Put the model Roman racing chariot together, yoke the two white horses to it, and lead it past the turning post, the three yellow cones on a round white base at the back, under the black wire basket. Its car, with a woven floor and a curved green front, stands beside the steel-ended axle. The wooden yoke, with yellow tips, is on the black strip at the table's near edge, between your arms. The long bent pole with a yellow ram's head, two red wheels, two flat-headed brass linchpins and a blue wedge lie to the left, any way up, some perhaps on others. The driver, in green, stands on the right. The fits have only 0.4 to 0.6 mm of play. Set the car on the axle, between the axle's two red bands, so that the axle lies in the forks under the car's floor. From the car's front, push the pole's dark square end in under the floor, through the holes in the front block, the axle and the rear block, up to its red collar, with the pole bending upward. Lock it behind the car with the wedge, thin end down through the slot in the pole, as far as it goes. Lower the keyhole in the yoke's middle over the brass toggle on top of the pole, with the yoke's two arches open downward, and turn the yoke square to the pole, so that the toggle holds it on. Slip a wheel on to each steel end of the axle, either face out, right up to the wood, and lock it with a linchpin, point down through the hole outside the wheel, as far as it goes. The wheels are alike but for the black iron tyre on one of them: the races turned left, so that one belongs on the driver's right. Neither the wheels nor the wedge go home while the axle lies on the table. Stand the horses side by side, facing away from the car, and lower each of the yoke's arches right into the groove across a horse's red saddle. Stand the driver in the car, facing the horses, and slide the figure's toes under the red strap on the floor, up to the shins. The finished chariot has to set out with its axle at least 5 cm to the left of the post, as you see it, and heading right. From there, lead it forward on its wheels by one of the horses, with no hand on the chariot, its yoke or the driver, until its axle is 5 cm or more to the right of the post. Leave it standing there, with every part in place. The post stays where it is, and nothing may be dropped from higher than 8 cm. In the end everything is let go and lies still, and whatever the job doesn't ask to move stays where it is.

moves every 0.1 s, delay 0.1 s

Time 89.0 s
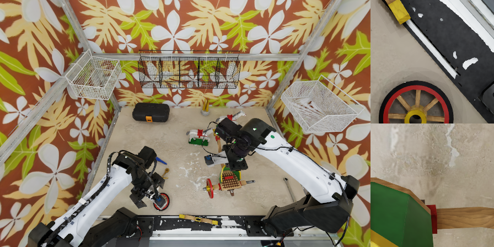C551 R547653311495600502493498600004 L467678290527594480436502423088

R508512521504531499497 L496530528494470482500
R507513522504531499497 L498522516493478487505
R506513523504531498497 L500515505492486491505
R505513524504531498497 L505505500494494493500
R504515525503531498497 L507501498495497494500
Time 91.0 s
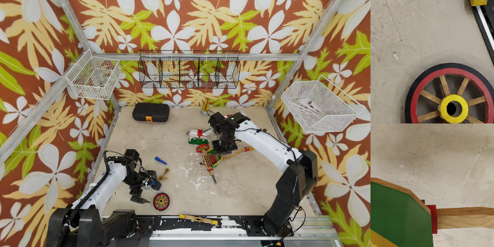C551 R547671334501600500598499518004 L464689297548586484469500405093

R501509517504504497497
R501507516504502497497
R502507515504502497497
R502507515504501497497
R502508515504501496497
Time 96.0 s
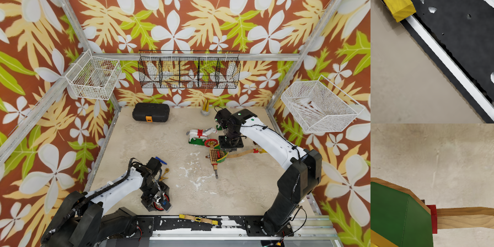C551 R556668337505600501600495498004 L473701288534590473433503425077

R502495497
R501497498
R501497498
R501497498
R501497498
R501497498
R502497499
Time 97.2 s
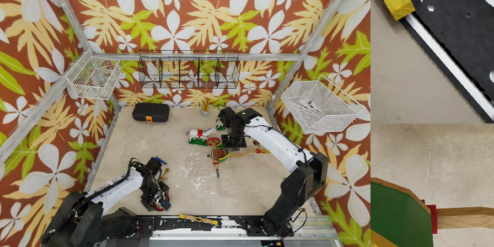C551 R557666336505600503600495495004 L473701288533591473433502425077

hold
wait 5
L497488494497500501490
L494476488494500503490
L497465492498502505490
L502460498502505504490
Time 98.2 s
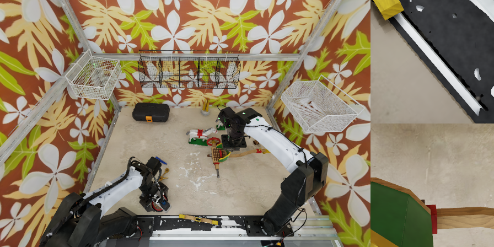C551 R557666336505600503600495495004 L471698287529591471433498426077

L514468507509515509490
L522478512514524513490
L530485515518531516490
L531488519520531517490
L535486523525529516490
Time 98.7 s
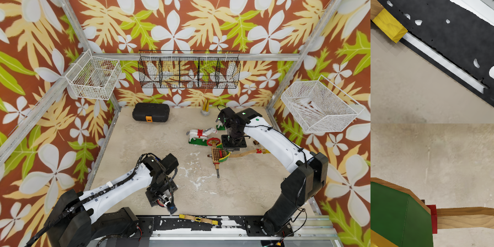C551 R557666336505600503600495495004 L479687290507598482414497450077

L538484525528527514490
L544481527532525512490
L547478529535522510490
L554476530539519507490
L558473530542517504490
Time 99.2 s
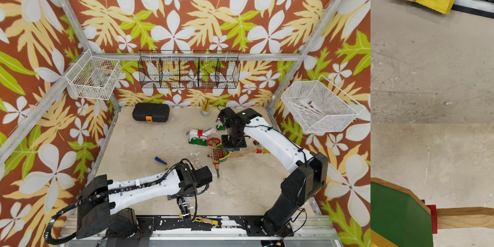C551 R557666336505600503600495495004 L498681297490597520401493486077

L563470531544513500490
L566467531546510497490
L568465530547507494490
L568463528547504492490
L565465524544502490490
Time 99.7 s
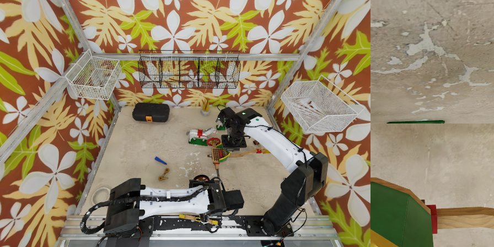C551 R557666336505600503600495495004 L522673304496573568400492503077

L561467520541500489490
L545478513528500491490
L532488506516500493490
L517491503508500495490
L511491502505500495490
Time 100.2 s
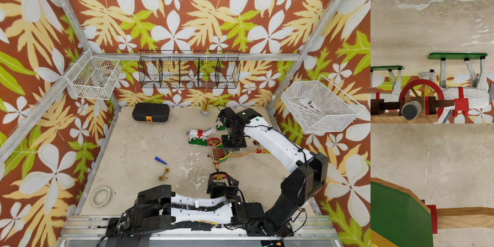C551 R557666336505600503600495495004 L540668308502546589400496504077

L508493501504500495490
L508494501503500496490
L508495501502500496490
L507495500502500496490
L506496500502500496490
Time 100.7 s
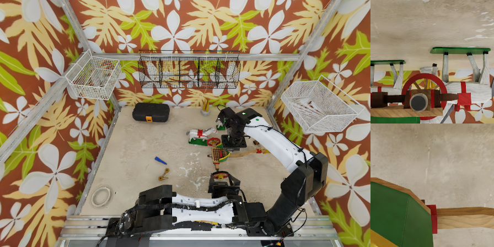C551 R557666336505600503600495495004 L541667308502544590400497503077

L504498500502500497490
L503500500
hold
hold
hold
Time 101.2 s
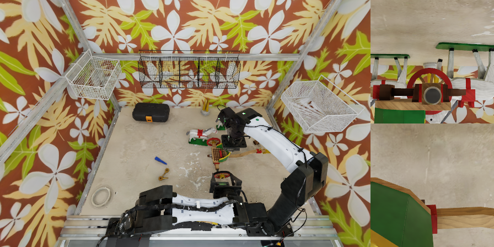C551 R557666336505600503600495495004 L542666308503542591400501504077

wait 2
L500511494499500499490
L500521488500500497490
L499521488
L497525489
L497522492
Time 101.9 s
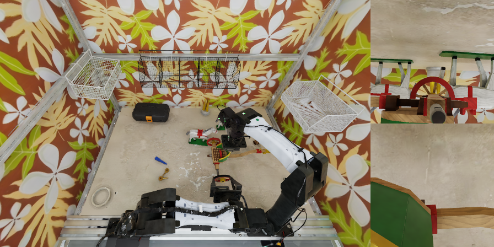C551 R557666336505600503600495495004 L543670305505542591400503504077

L496521493500500500490
L496520492
L496514495
L497512500499501501490
L496511503
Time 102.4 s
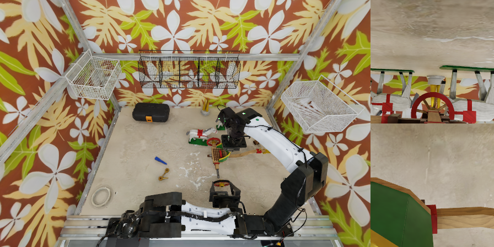C551 R557666336505600503600495495004 L543677302506542591400504505077

L495511505500501503490
L496507504500501503490
L495505506499501504490
L493504508499500505490
L492504509499500505490
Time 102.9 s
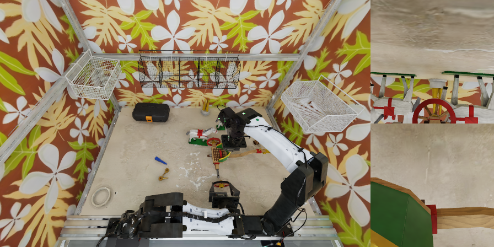C551 R557666336505600503600495495004 L543679302507542591400505506077

L492503508499499504490
L493502505499500504490
L495501503499500504490
L495501502499500504490
L495501503499500503490
L495501503499500503490
L495501502499500503490
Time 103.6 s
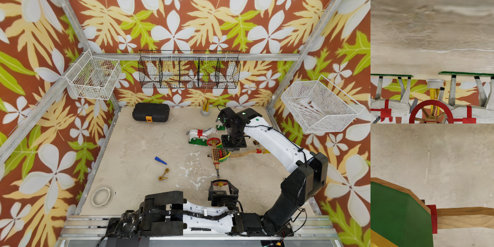C551 R557666336505600503600495495004 L542680304506542591400503505077

L496501501
L496501500
L497501500
hold
hold
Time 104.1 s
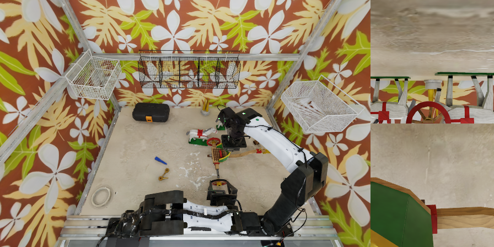C551 R557666336505600503600495495004 L541681304504542591400500505077

L501498500
L501498499
L501497499
L501497500
L501497500
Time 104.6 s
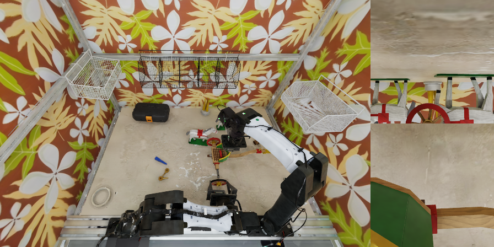C551 R557666336505600503600495495004 L541681304504543590400499505077

L501497500
L502495501
L502493502
L503493502
L503492503
L503493502
L504494501
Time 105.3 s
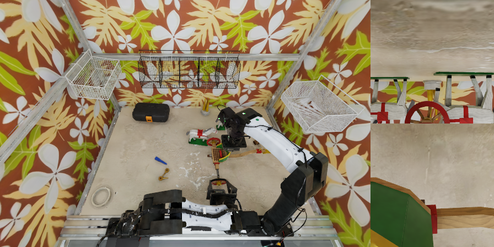C551 R557666336505600503600495495004 L541680305504543590400499505077

L505496503501501498490
L505496504
L505497505
L503500505
L502503503
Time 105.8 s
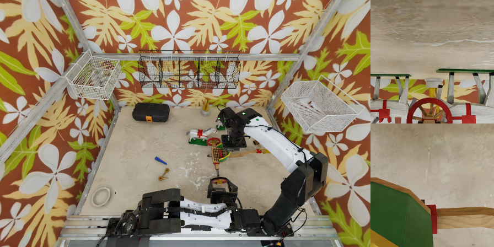C551 R557666336505600503600495495004 L541678306505542590400500506077

L501506502
L501506502
L501507502
L500507502
L500507502
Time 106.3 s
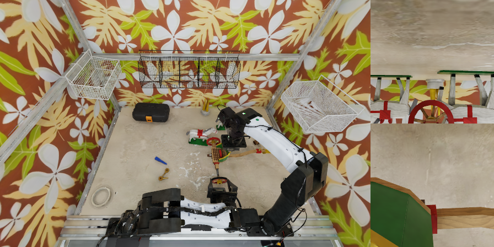C551 R557666336505600503600495495004 L542679306506542590400501506077

L499505502500500501490
L499502502
L499500501
L499498500
L500497500
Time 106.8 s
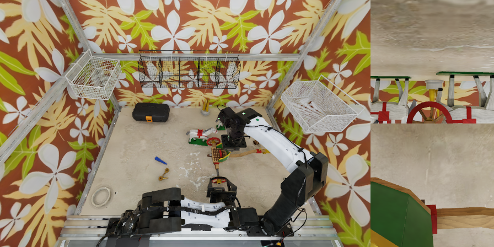C551 R557666336505600503600495495004 L541680307505542590400500506077

L500495501
L501497502
L503499503
L503499506501500499490
L504499508
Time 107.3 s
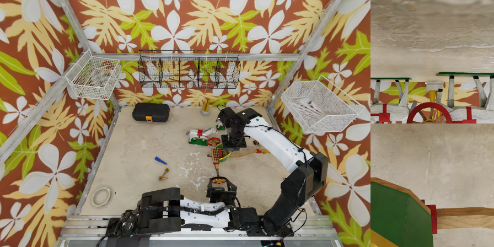C551 R557666336505600503600495495004 L541680307505543590400499506077

L503500510
L500499510
L500499506
L501499503
L502500501
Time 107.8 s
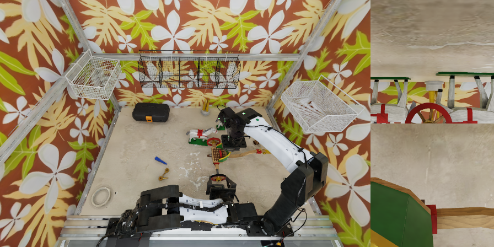C551 R557666336505600503600495495004 L541680310505543590400500506077

L501500501
hold
hold
L500500501501499499517
L500500501501499500517
L500499501501499500515
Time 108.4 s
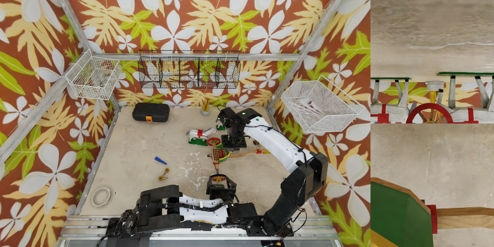C551 R557666336505600503600495495004 L541680310506543590400500506085

hold
hold
hold
hold
hold
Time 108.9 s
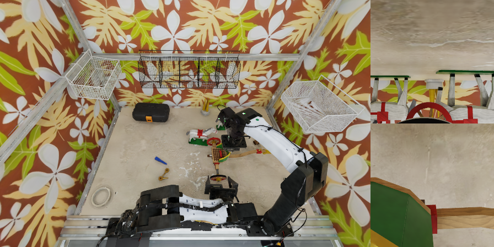C551 R557666336505600503600495495004 L541680310505542590400500506093

L498502493500499500500
L494505486499498501500
L494506480
L495508476499498502500
L499511478
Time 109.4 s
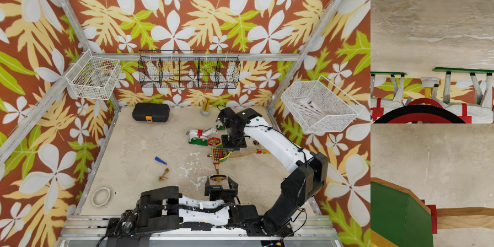C551 R557666336505600503600495495004 L540678307504542590400503503093

L501513482500500503500
L499512490500501504500
L498510494500501504500
L498508496500501504468
L498508496500501504468
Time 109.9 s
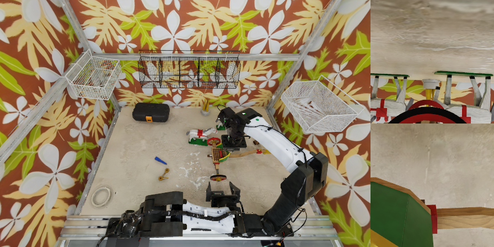C551 R557666336505600503600495495004 L541679303504543590400504503085

L498508496500501504483
L499508496500501504500
L499508497500501503500
L499507497
L501503505
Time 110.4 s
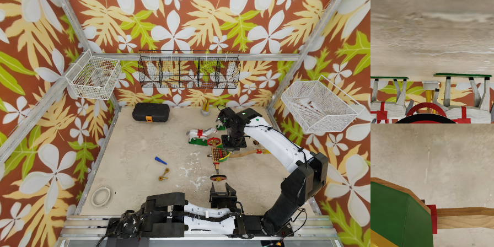C551 R557666336505600503600495495004 L541680302504543590400501504061

L502502512
L502502516
L501502518
L499501518
L500499516
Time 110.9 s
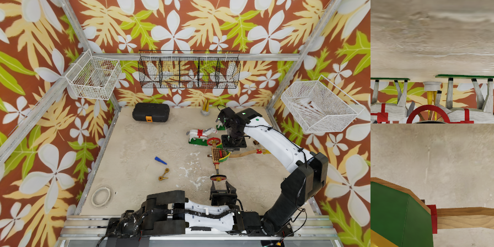C551 R557666336505600503600495495004 L542681305504542590400501504061

L501497515
L501495515
L501494517
R500500498 L500492518
R500500498 L499492516
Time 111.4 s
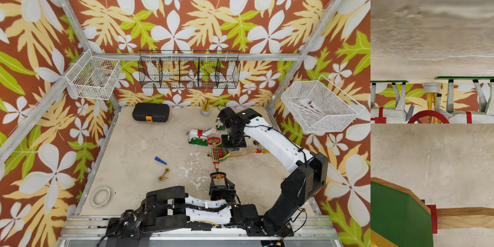C551 R557666337506600504600495495004 L542683310503542591400498504061

R500500498 L498491513499500497500
R500500498 L499490509498500497500
R500500498 L500489506498501496500
R500500498 L500489504498501496500
L500489503498501496500
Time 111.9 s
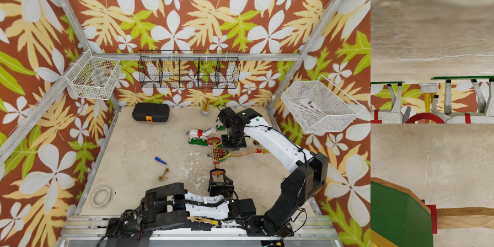C551 R558666337506600503600494495004 L541684314501542591400497503061

L500490503498500496500
L500491503498500497500
L500492502498500497500
L500494502
L499497502
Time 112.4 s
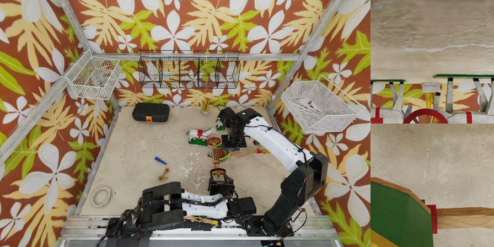C551 R558666336506600503600494495004 L541681314503543590400499504061

hold
hold
hold
hold
L495495490501499502500
L490490479500498503500
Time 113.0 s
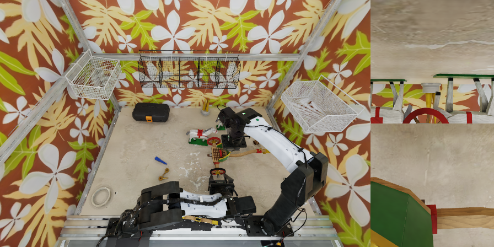C551 R558666337506600503600494495004 L541681314503544590400500504061

L490483469499499503500
L494477463498500501500
R499500502 L485482466494501499500
R499500503 L473490472489501499500
R490503498501490503497 L449503482482500502500
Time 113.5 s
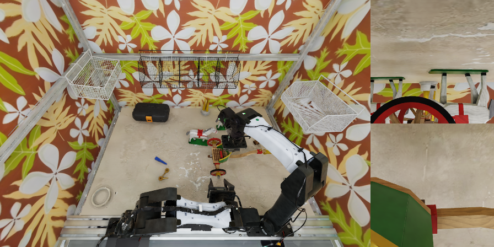C551 R558666336506600502600494495004 L538676305503547588400499504061

R480505494501479505497 L433513489477500504500
R473507487501471506497 L423519497474496506493
R468505483502467507497 L424519503473493506493
R469502482503467508497 L429519508472488504493
R471499482503468508497 L430520510471486503500
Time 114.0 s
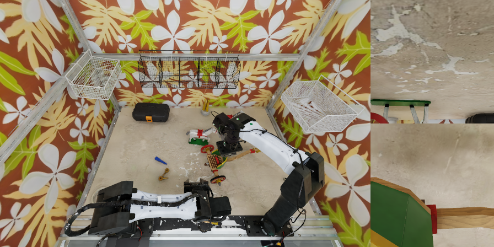C551 R551671331503600499598497521004 L509677307496567574400498497053

R473498482503469508497 L433519515471481500495
R473499482502469508497 L437518518472478497500
R473501481501469507497 L445517523474475494500
R472501480500469507497 L451518526475474491500
R472501480500469508497 L458516533478474488494
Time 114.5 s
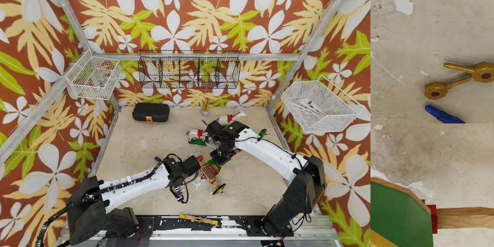C551 R543673323499600498583502555004 L480680321478586547408498460048

R472502479499470508497 L466512540480474485494
R475504482499474508497 L476510542484479485495
R477506485498478508497 L482510541487483486500
R484510493497487509497 L492509527490490491500
R489513499495494509497 L499508517493494494500
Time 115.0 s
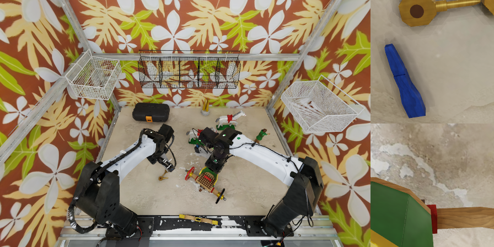C551 R535676316494600494562508578004 L462683341478595524431502428041

R493515502494498508497 L505507505494499497500
R495516503494500508497 L507506498494501497500
R496517503494500506497 L509506496494502498500
R496516500494499506497 L508506496495501498500
R495513500494499505497 L508506497495501498500
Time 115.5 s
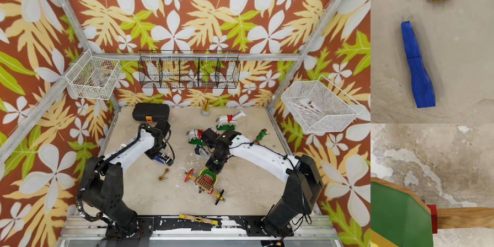C551 R535681317489599489560516579004 L461683345479595522433503425041

R495510499495499505497 L508506497495501498500
R495509499495499504497 L507505497496501499500
R497509498495499504497 L505503497497501499500
R497507498495500503497 L502501498
R497506498496500503497
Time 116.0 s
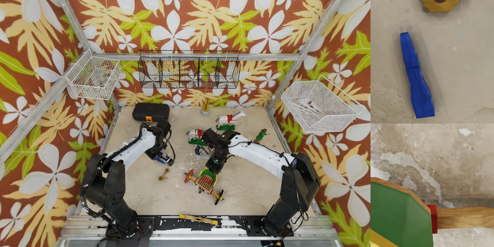C551 R535684317487598486559519578004 L462684344481596518433500426041

R496504497497499503497
R496504497497499503497
R496504497497499502497
R496504498497500502497
R497503498497500502497
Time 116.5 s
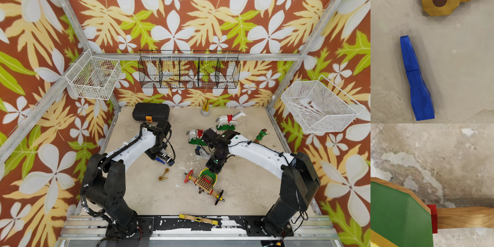C551 R535684317486598485559521578004 L462685344481597517433500426041

R498503499
hold
hold
hold
hold
